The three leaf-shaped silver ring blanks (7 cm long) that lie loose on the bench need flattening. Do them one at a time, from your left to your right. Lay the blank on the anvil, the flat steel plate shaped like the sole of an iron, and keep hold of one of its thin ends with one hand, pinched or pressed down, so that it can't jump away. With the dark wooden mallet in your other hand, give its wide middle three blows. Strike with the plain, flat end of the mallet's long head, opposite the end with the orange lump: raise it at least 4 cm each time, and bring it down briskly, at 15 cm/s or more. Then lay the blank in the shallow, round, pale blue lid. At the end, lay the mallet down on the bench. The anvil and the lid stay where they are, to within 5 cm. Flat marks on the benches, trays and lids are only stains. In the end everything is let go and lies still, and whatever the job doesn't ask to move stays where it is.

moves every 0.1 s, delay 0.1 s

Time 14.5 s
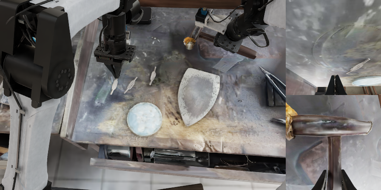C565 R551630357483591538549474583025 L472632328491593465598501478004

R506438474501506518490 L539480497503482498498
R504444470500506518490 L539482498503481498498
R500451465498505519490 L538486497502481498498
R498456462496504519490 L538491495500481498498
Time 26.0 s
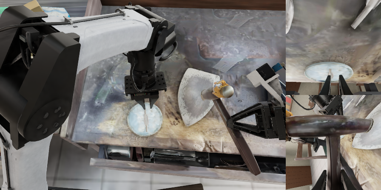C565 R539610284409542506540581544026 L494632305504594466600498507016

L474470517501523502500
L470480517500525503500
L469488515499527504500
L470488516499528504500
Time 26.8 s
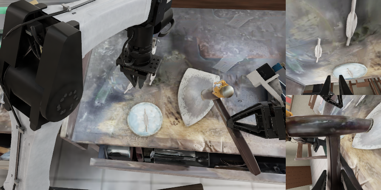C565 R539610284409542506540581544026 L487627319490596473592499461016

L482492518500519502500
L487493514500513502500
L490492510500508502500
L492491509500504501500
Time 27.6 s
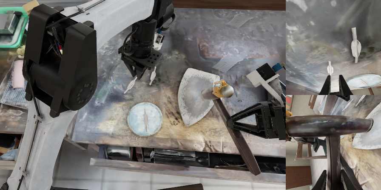C565 R539610284409542506540581544026 L486632328484596477583500444016

L492489505500501501500
L491488503
L490486501
L490486501
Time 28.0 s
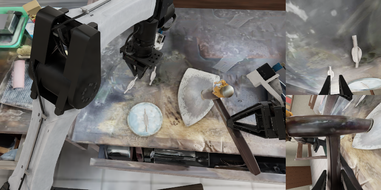C565 R539610284409541506540581544026 L487633329484596477582501443016

L490485501
L491485501
L491485500
L492487500
L494489499
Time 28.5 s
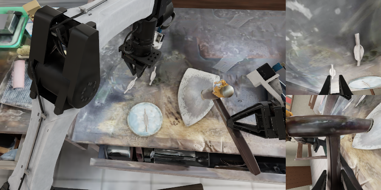C565 R539610284409541506540581544025 L486633330483596477582501443016

L497490500
L500491500
L501491501
L502492502
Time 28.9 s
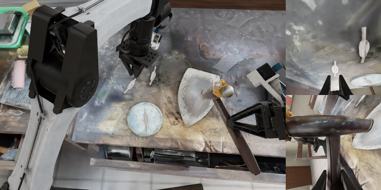C565 R539610284409541506540581544025 L484632329482595475582501443016

L502494502
L501497501
hold
hold
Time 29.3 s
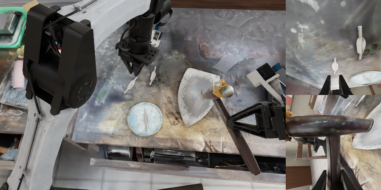C565 R539610284409541506540581544025 L484630330483596477582501443016

hold
L501508499499499500500
L500514499498499500500
L500518498497499500500
L500521498497499501500
L499523497496499501500
L499525496496499501500
L499527495495499501500
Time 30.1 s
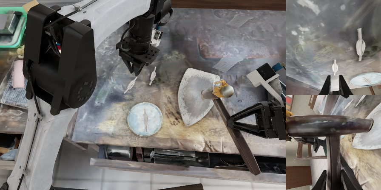C565 R539610284409541506540581544025 L485630330483596478582501443016

L498529495495499501500
L499529497496499501500
L498528496496499502500
L498526496496499502500
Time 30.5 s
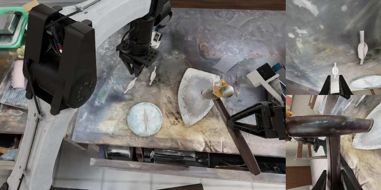C565 R539610284409541506540581544025 L485632330483596478582501443016

L498524495495499502500
L498523495495499502500
L498523495495499502500
L498522495495499502500
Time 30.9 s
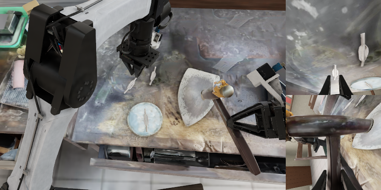C565 R539610284409541506540581544025 L485633330483596478582501443016

L498519495496499501500
L499511496
L500504498
L500503498
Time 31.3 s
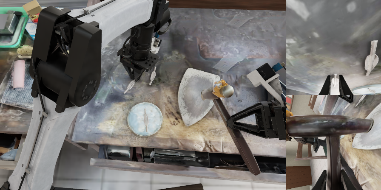C565 R539610284409541506540581544025 L484637329482595475582501443016

L500504498
L500504498
L500503498499500500484
L500504498499500500484
L499503499
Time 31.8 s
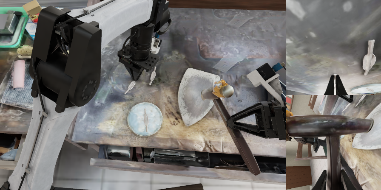C565 R539610284409541506540581544025 L485638329483595474583499444005

L499504499
L499503499
L499503499
L499503499
L499503499
L496491494
L493479489
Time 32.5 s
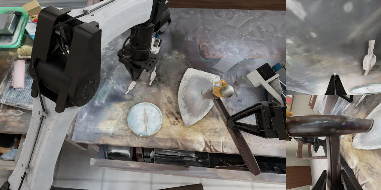C565 R539610284409541506540581544025 L485637329483595474583499444004

L492468484500498501498
L495456483501496500498
L508454487503489498498
L520456490504482497498
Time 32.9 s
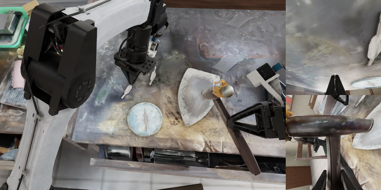C565 R539610284409541506540581544025 L482636325481594471583499444004

L530468491503477497498
L536476492503474497498
L540480492502472497498
L539485492501471497498
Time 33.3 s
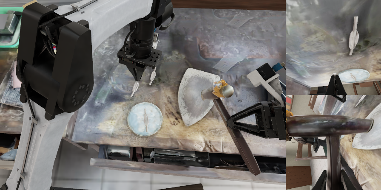C565 R539610284409541506540581544025 L489628324489596472593500463004

L538488492500471498498
L537492492499471498498
L538493493499471498498
L539493494499470498498
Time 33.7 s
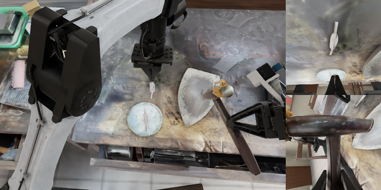C565 R539610284409541506540581544025 L499627322498596472599499489004

L541492496499470498498
L541492496499470499498
L541493496499471499498
L540493495498471499498
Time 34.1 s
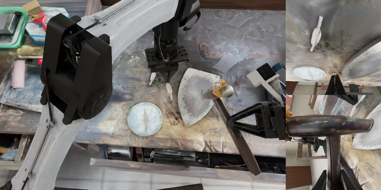C565 R539610284409541506540581544025 L509627321506596472599499516004

L540493495498470499498
L539493496498470499498
L535500496498473499498
L530505496499477499498
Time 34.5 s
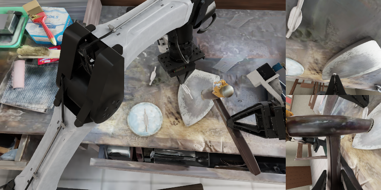C565 R539610284409541506540581544025 L520627319513596473591499542004

L523507497499483499498
L516509498499489499498
L511510499500494498498
L507510498500497498498
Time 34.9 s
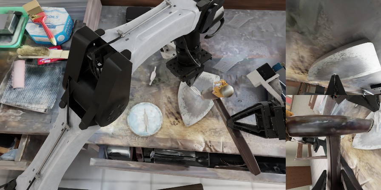C565 R539610284409541506540581544025 L525631319517595475583500555003

L507508498
L509502500501499497498
L509499501501499497498
L507502499
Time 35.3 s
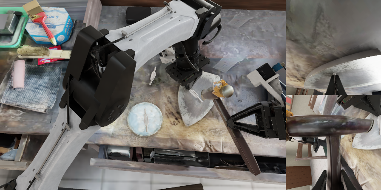C565 R539610284409541506540581544025 L525635319517595475582501557003

L506504499
L506504498
L505504498
L505504498
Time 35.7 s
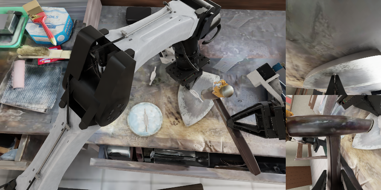C565 R539610284409541506540581544025 L525635319517595474582500557003

L505504498
L505504498
L505504498
L505503498
L505503498
R494498505502496499490 L503502499502500501498
R489495511503491498490 L500500500503500502498
R491502514499492499490
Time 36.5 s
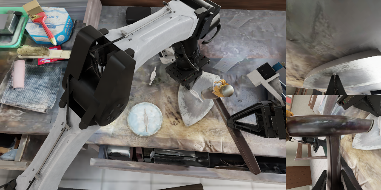C565 R538610285409542505539580546025 L525635319518595474582500558003

R495510512493496501490
R500523510483500504490
R502531511479501505490
R502537513477501505490
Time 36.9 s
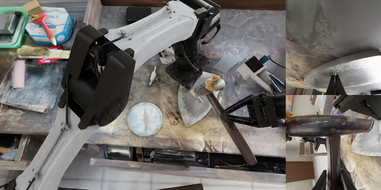C565 R537614289408540497535584541025 L525635319518595474582500558003

R501539510476501505490
R499512502491500501490
R498490492505498496490
R497476479514495490490
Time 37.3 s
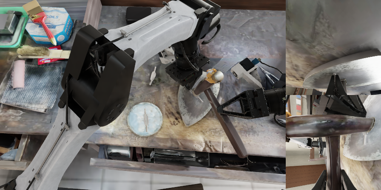C565 R538620295405531496529592525026 L525635319518595474581500558003

R497466477521495489490
R498470481521495490490
R497479483518495491490
R499499490505496495490
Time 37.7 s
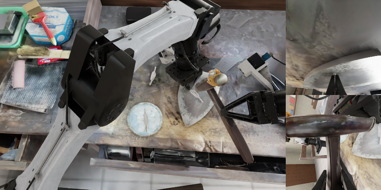C565 R536610290408539501536583543025 L525635319518595474581500558003

R501513496496496498490
R503528504487497501490
R504537509481497503490
R504542509479498503490
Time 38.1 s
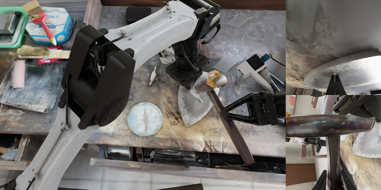C565 R537613290407537499534586539025 L525635319518595474581500558003

R503544507477498503490
R500516498492498499490
R499490491506496494490
R498477479515494489490
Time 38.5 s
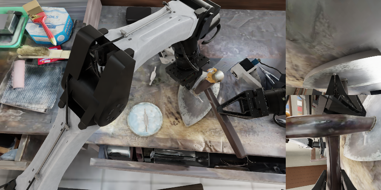C565 R537621295405530497528593524025 L525635319518595474581500558003

R497467477522494488490
R497470480521495489490
R497479482519495491490
R500499491507496495490
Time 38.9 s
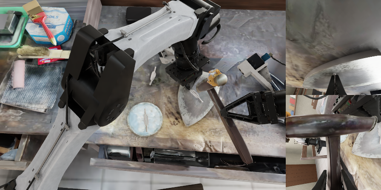C565 R536610290408539501536584541025 L525635319518595474581500558003

R502514498497496498490
R503529505487497501490
R504538509481497502490
R504543509479498503490
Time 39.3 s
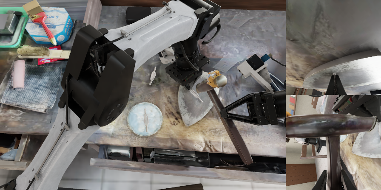C565 R537613290407537499534586538025 L525635319518595474581500558003

R503545507478498503490
R501517499493497499490
R499490491507496494490
R501482477513496490490 L497486501501501500498
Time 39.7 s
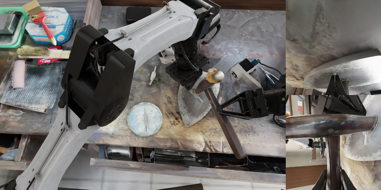C565 R537621295404529496528593523025 L525635319518595474581500558003

R502476471515498490490 L494472502500501500498
R503478470516501491490 L484464499500505499498
R505481470516502492490 L476459495500509499498
R504490479512500493490 L463467488501513499498
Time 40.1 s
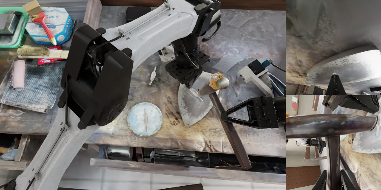C565 R537612287407536503535587534025 L523633319517595473583501556003

R502498488508498495490 L459469484502516498498
R501503493503496497490 L460472483504519497498
R500505493501496497490 L466476488506520494498
R500505493501497497490 L466481489507521494498
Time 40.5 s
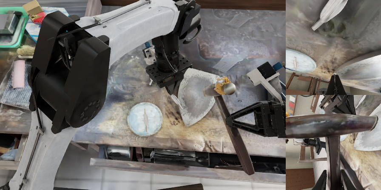C565 R538609285408538507538583540025 L509629312511594466589506545003

R500505493500497497490 L464483489507521494498
R500504494500497498490 L464483490507521494498
R500503496501498498490 L466483492507521494498
R500501498 L478484497507516495498
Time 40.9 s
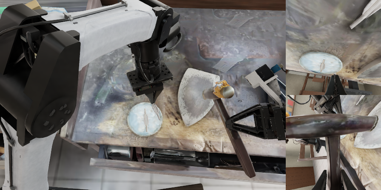C565 R538610283408540505538583541025 L496629305507593464596504528003

L483492499507514496498
L486498499506513496498
L486500498505511497498
L492500503506508497498
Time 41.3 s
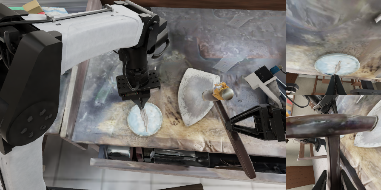C565 R538611283409540504539583541025 L488631302504593464599502516003

L499498508507505496498
L503497509507503496498
L503497508506502497498
L503497507505502497498
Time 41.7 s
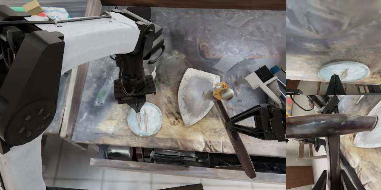C565 R538610283409541505539582542025 L487635302503594465599501512003

L502497506504501498498
L502498506504501498498
L502500505504501499498
L501498505503501499498
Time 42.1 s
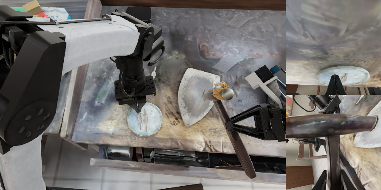C565 R538610283409541505539582542025 L487636302504594466599500512003

L501496505503501499498
L501495504
L501495504
L501495504
L501495504
L501495504
L501495504
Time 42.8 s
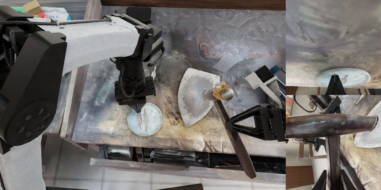C565 R538610283409541505539582542025 L487637302504594467599499511003

L501495504
L501495504
L501495503
L501496502
